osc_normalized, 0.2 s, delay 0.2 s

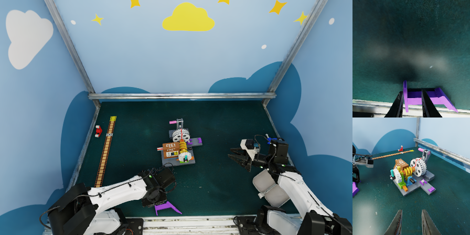R 260 -192 185, 45 85 -28, 88 -47 0, 29. L 105 153 32, 1 -5 -100, 25 -97 5, 25. Camera -112 78 906, 63 -3 -78, -2 -100 2

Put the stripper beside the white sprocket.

[0.002, -0.001, 0.002, 0.000, 0.000, 0.000, 0.35, -0.009, 0.012, -0.027, 0.017, 0.003, 0.000, 0.42]
